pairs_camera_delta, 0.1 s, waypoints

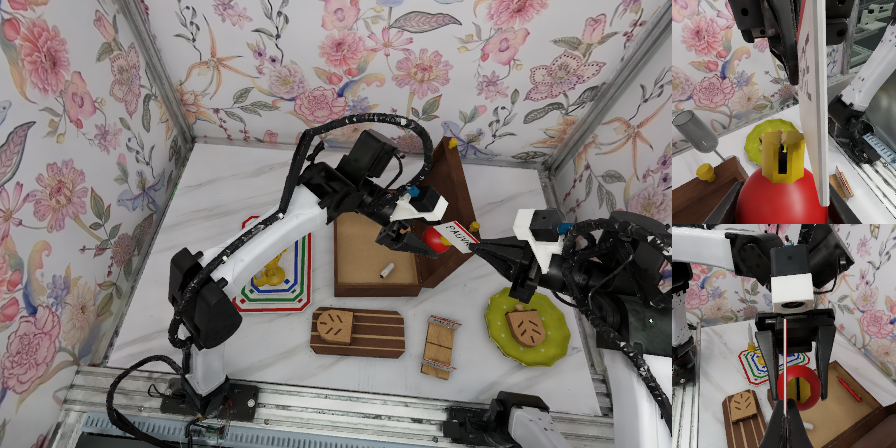R 218 35 578, -86 -29 43, 47 -78 42, 1. L 172 27 649, 86 51 5, -47 81 -34, 49. Camera 899, 2 -54 -84

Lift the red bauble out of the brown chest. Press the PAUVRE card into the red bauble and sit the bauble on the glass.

R: position x=+4 y=-10 z=-1 rotation rx=+2.7 ry=+2.1 rz=+1.0 grip=-1 | L: position x=+0 y=-1 z=+0 rotation rx=+0.4 ry=-0.2 rz=-0.3 grip=-11
